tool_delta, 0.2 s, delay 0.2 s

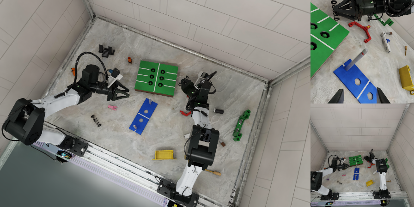R 160 964 383, -34 52 78, -60 -76 25, 18. L -138 867 286, 93 35 -6, 14 -52 -84, 38. Camera 1012, 0 97 26, 100 0 0

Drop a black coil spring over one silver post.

R531608464466495446495 L506509501494502507501
